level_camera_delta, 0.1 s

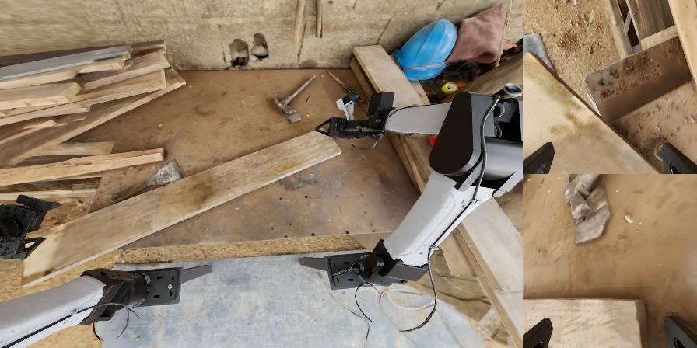R 268 524 450, -65 62 45, 76 55 35, 95. L -562 481 81, -21 91 36, 29 -29 91, 93. Camera 563, 2 90 43, 100 -3 0

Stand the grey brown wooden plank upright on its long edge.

R493496492499500501500 L428483451530541503501
